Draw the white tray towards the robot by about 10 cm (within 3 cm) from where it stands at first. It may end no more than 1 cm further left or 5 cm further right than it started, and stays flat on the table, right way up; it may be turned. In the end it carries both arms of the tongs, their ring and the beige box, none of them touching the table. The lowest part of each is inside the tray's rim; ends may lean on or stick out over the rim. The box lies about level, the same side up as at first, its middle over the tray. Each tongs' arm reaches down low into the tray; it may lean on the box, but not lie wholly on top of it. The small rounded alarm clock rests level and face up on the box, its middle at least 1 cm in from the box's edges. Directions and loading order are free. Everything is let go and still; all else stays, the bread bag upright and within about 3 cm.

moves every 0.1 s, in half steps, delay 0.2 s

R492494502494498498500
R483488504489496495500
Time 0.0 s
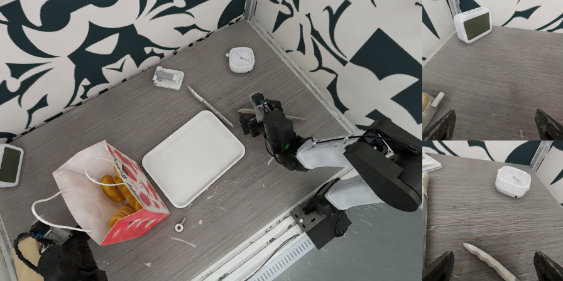C572 R536677337470544585587477543092 L395673246439541568574499567093

R467476507481492492500
R453462510475488491500
R442466508465486487460
R437476502456486483460
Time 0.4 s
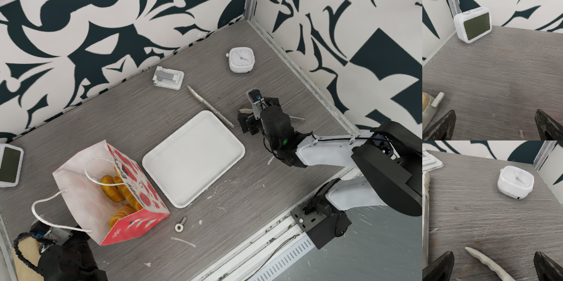C572 R533675339469548582586477545092 L395673246439541568574499567093

R438492493449484479460
R440508485443482475482
R444524480436480470490
R443528477434480469500
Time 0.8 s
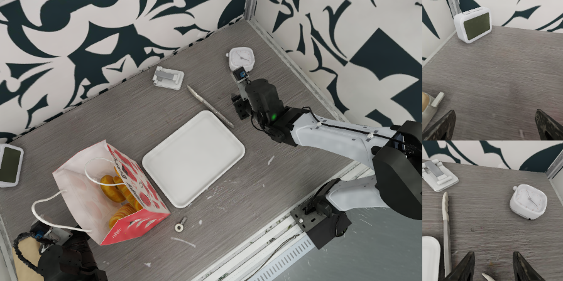C572 R521664344466558574582480554040 L395673246439541568574499567093

R443520475437480471500
R450518470444482473500
R471520464453486477500
R481522464456488479500
